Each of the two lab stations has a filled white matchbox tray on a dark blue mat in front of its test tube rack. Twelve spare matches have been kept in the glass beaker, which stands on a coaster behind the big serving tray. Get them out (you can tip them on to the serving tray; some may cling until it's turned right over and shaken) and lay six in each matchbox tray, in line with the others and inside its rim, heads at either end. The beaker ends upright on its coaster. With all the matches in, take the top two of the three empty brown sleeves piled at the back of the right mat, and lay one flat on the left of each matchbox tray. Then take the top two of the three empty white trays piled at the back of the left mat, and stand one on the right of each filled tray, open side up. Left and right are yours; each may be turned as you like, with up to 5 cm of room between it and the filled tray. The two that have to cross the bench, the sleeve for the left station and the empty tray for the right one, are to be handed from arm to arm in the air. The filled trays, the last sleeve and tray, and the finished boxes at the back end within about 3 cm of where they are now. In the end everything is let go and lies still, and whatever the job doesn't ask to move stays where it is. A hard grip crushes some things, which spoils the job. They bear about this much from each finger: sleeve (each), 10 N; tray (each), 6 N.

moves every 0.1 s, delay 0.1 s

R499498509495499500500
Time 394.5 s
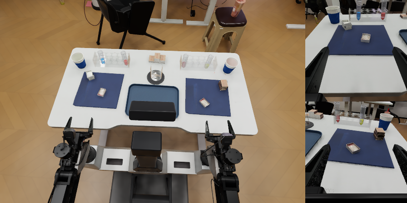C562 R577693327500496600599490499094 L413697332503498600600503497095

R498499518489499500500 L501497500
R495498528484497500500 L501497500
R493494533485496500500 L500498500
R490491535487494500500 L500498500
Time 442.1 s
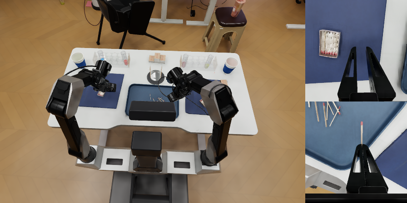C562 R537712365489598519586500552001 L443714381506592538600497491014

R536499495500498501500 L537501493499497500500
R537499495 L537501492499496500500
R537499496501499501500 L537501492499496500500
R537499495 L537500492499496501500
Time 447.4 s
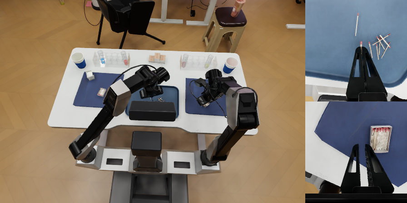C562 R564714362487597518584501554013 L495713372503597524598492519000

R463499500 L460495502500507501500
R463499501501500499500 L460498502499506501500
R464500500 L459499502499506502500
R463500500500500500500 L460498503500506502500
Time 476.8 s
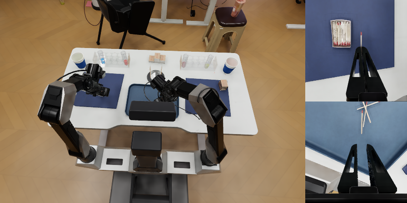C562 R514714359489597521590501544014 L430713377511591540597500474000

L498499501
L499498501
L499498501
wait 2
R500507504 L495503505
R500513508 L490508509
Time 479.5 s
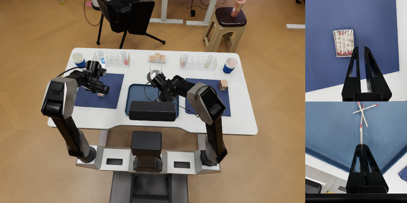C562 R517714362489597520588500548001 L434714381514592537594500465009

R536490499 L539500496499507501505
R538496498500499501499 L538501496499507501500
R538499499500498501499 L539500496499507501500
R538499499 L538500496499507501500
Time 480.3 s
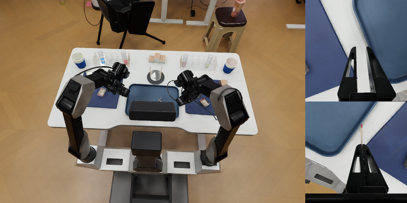C562 R545713361488598519584500554001 L463714377519593532586500450014

R538499499501499501499 L538500496499506501500
R537499499 L539500496499506502500
R537499499500500500499 L539501497500507501500
R537499499500499500499 L540501497500507501500
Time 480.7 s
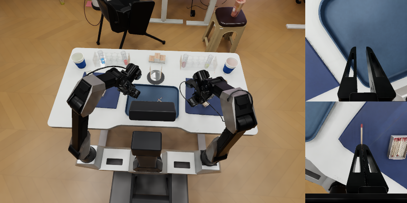C562 R559713360488597519582500557001 L477714375520594529582500443014

R532499499 L538501496499506501500
R528499498500500501499 L540500496499506501500
R516499498 L539501497499506501500
R507499498 L538501497500506501500
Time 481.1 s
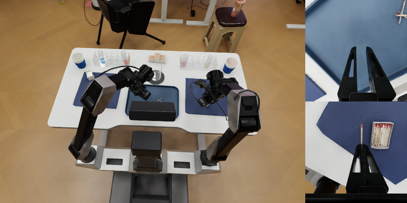C562 R570713360487597519582500557001 L491715373521594525577500436014

R500499498 L525501498500504500500
R499499498 L521500498500504500500
R500499498 L519499498500503500500
L521499499500503500500
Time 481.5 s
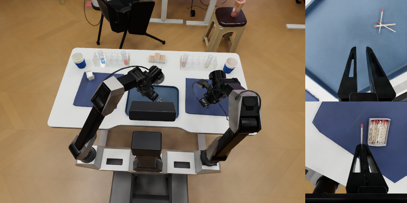C562 R570713360487597519582500557001 L500715373522594524574500432014

L518501497500503501500
L511501499
L509500499
L508499499500501500500
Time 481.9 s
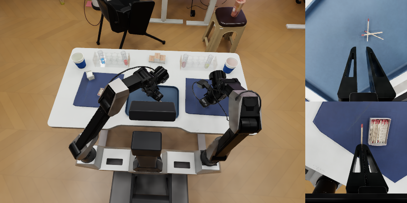C562 R570713360487597519582500557001 L505715372522595523572500431014

L510500499
L509501498500502500500
L509501498
L509500499
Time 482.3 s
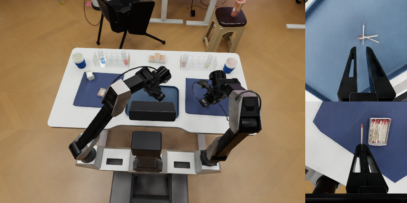C562 R570713360487597519582500557001 L508715372523595523571500429014

L507500499
L504501499
hold
hold
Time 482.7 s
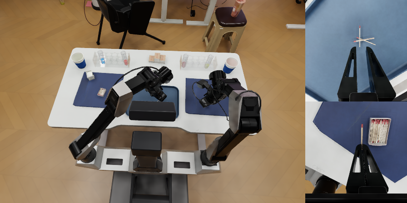C562 R570713360487597519582500557001 L509715371523595523570500429014

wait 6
R506504505 L502506502
R513508509 L505513505
R520514513 L506521506499499501500
R523519516 L506527507499498501500
R517521511 L503525506
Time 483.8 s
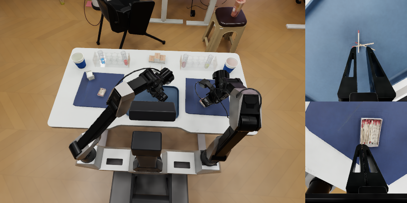C562 R576716363486597520581499559001 L512721373523595523571500430014

R509520506 L499520502
R503515502 L498513500
R501512501 L498509500
R500507501 L499505501500500500486
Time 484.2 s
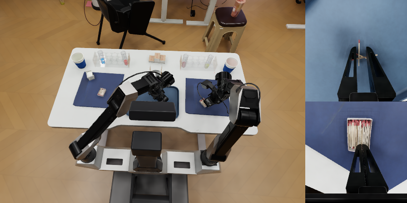C562 R578722365487597519582500558001 L513727374523594523571500430014

R500504500 L498503501500500501486
R500502501500500500514 L498503500
R500501501500500500508 L498503500
L497497500
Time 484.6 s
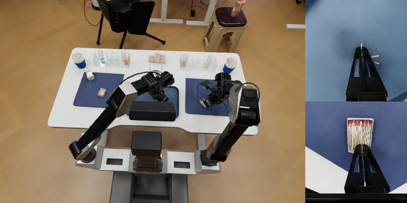C562 R578722365487597519582500558010 L513727374524594524571500430001

R500500502 L497491499
R500493502 L497483499500498500500
R500487501 L500476502501496498500
R504484505 L495473502502495498500
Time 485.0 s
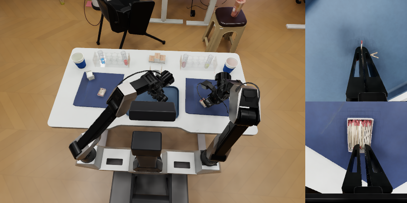C562 R578721365487597518582501558008 L511722373522595523573500432001

R507485507 L491475502501495499500
R508487508 L489478500500496500500
R505493505 L494485504501497499500
R504495505 L492493504
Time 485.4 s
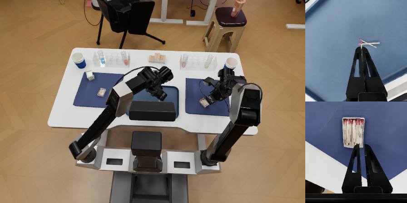C562 R581716367487597519582500558008 L509714373521594525576500436001

R504495504 L488497502500498500500
R505495504 L486496501499497500500
R504496503 L488494501
R503496503 L491496501500498500500
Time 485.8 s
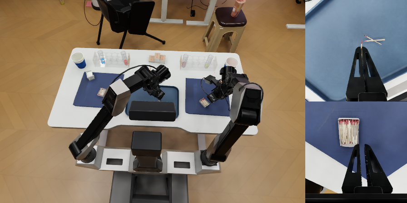C562 R582714368487597519582500558008 L505713374520595526578500438001

R503496503 L491497501
R503496503 L492497501500498500500
R503497502 L491496501
R502498502 L494496501
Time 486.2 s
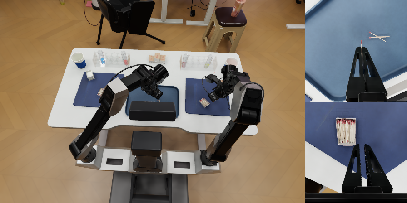C562 R583713369487597519582500558008 L502713374519595525579500439001

L497497501
L499498502
L499499502
L498499501
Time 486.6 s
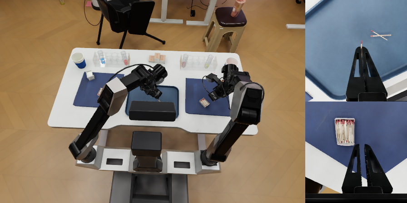C562 R583712369487597519582500558008 L501712374519595525579500439001

L498499501
L499498501
hold
hold
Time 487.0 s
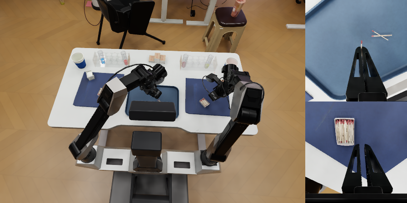C562 R583712369487597519582500558008 L501712374519595525580500439001

hold
R491501499500499500500 L491500500499498500500
R482501498500497500500 L482500500499497500500
R471501497500495499500 L471500501500496500500
R465501497501494499500 L466500500500495500500
R463500497501494500507 L462500499499494501500
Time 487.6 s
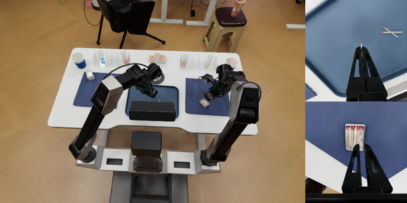C562 R574713369486597517579501561008 L492712375518595527583500444001

R463499497501494500507 L463500500500495501500
R463499497501493500500 L464500500500495500500
R463500497501493500500 L463501499499494500500
R463500498501494499500 L463500499499494500500
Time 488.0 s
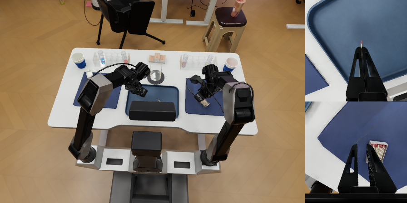C562 R560713367484597516574501567014 L478712376515595528587501451001

R463500498501494499500 L464500500500495500500
R462501498501493500500 L465500500500495500500
R463501498501494500500 L464500500500495499500
R463501498501494500500 L464501500499495499500
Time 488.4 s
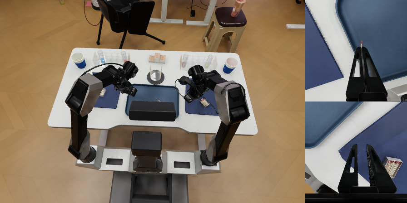C562 R546713367483597515569501573014 L464712377513595529590501457001

R463501498500494500500 L464501499499494500500
R463501498500494500500 L465500500500494500500
R463502497500494499500 L465500500500495499500
R462502497501494499500 L464500500500494499500
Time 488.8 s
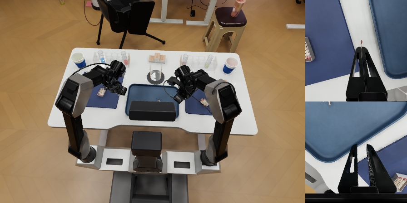C562 R532714367482597514563501578014 L450713378511595530593501463001

R464501497501494500500 L466501500500494500500
R477500497500496500500 L478500500500497500500
R484500498500497500500 L483500500500497499500
R487500499 L483500500
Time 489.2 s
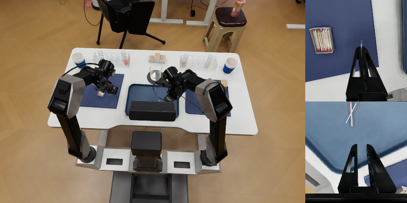C562 R522714366481597513558500582014 L440713378510595531595501469001

R488501499500499500500 L482500499500497500500
R489501498 L485500500
R493500499500499500500 L492500500
R497500500 L493500500500499499500
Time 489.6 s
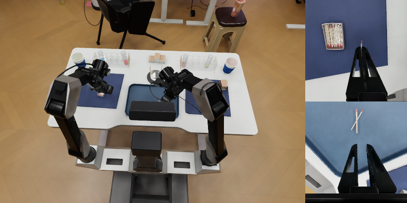C562 R518714366481597513557501582014 L434713378508595531596501471001

L494500500
L492500500500498500500
L493500500
L493500499
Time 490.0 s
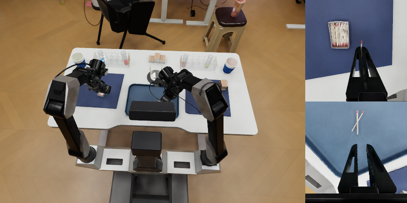C562 R518714366481597513557501582014 L432713379508595531596500473001

L493500500
L496500500
hold
hold
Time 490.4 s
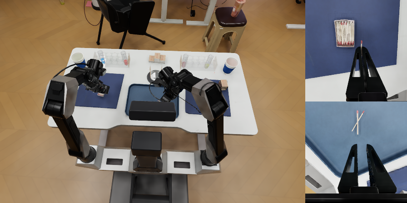C562 R518714366481597513557501582014 L430713379508595531596501474001

hold
R498507501 L498504505500500499500
R496513503500499500500 L494509510
R495521503500498499500 L489515515
R495526503 L487520518
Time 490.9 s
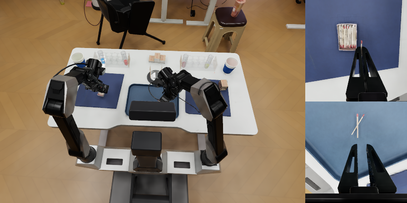C562 R517718367480597513556500583014 L428715382509594532596500473001

R497524500 L491520512
R499520499 L496519505
R500514499 L500513501
R500511499 L500510499
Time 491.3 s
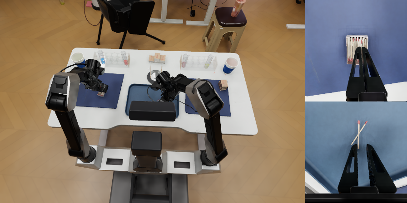C562 R516726368481597513556500583014 L426721385508594532596500474001

R501506499500499500486 L500507500
R501503500500499500486 L500504499
R502502500 L500502500499500500514
R501502500 L500501500499500500508
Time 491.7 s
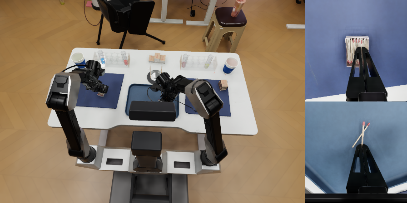C562 R515727367480597513555500584001 L426722385508595532596500474003

R502496499 L500501500499500500505
R503490499 L500501499
R503482499500502500500 L500494500
R500476501501503501500 L500487500
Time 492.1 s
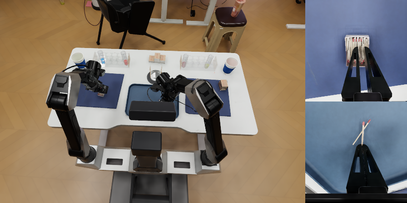C562 R516725366482598511555501584001 L426722384508595530596500474008

R504469501501505501500 L505482496498500500500
R509465501501506501500 L510481490495500501500
R511473501501506501500 L511483492496500501500
R511484502502504502500 L509488496
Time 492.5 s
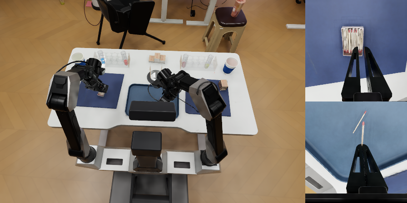C562 R519715366482598513560500580001 L428717382508597524596499474008

R510492500501503501500 L505492497499500501500
R510494499 L504493496
R508494499501502501500 L503493498499500501500
R509494499 L503493497
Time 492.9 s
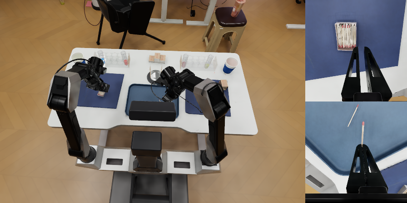C562 R522713366482597514562500578001 L429715380507597522596499474008

R508494499500502501500 L504494498499500501500
R506494501 L503495498
R504496501 L502496500
R502497500 L501498500
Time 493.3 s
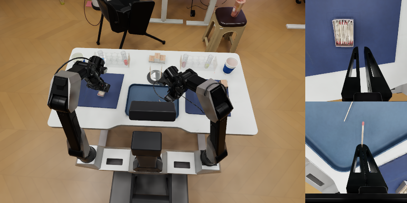C562 R524713366483597514564500577001 L430713379507598521596499474008

R501496499
R500497499
R500497500
R500498500
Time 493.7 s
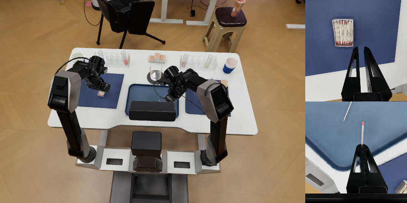C562 R524712366482597514564500577001 L430713379506598521596499474008

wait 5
R510500499500502500500 L509500498500498500500
R519500498500504500500 L519500497501496499500
R529500497501506500500 L530500495501496498500
R534500497501506500500 L535501494502494498500
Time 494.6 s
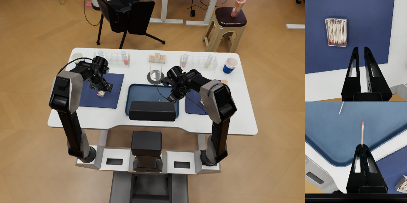C562 R531712365483597515567500574001 L436713378506597522598498480008

R537501496500506500500 L538501494502494498507
R537501497500506500500 L538502493501495498507
R537501496500507500500 L537502494501494498500
R537501496500507500500 L538503494501494498500
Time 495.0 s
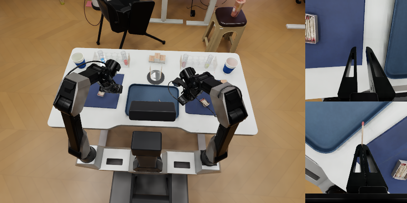C562 R545712363484597516573500569001 L450713375506597525600496491014

R537501497501507500500 L538503494502494498500
R537501497501507500500 L538503494502494498500
R537501496500507500500 L538503494501495498500
R537500497500507500500 L539503494501495498500
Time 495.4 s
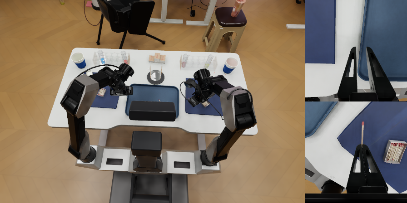C562 R559712361486597517578500563001 L465713373506596528600493502014

R532500498500506500500 L538503494501494499500
R527501497500505500500 L538503494501494499500
R515501498500503500500 L539504494501494498500
R506501499 L539504494501494498500
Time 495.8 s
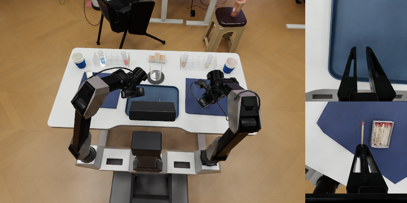C562 R570713360487597518582500557001 L479714370506595531599490513014

L538504493501494498500
L538503494502494498500
L538503494502494499500
L537504494501494499500
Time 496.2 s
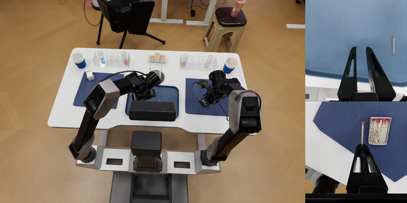C562 R570713359487597518582500557001 L493714367505594534596487523014

L525504496500497499500
L520504497500498499500
L518502498501496499500
L520502498501497499500
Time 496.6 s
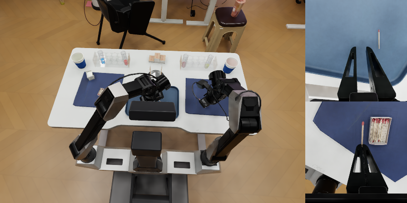C562 R570713359487597518582500557001 L502714366505593535594484529014

L517504496500498500500
L510503499
L508502499500499500500
L507502500500498500500
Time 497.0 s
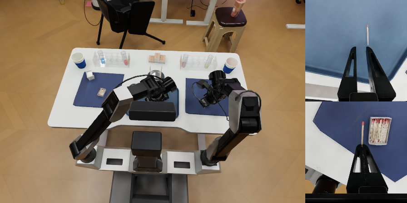C562 R570713360487597518582500557001 L506714365504593536594484531014

L509503499
L509504499500499500500
L508503499500498499500
L508502499
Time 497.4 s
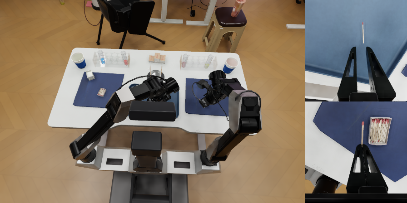C562 R570713360487597518582500557001 L510715364504593536593483534014

L505502499
L503503500
L501503500
L500502501
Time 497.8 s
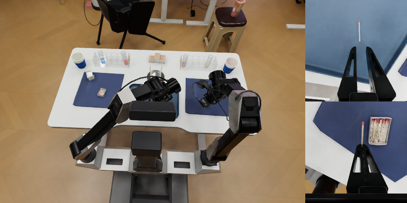C562 R570713360487597518582500557001 L511715364504593536592482534014

L500503500
L500503500
L499502500
hold
hold
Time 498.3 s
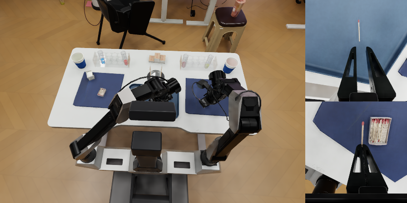C562 R570713360487597518582500557001 L511715364504593536593483534014

hold
hold
R507504504 L500503504502505503500
R514508508 L500506508503509505500
R522513512 L500511511503513507500
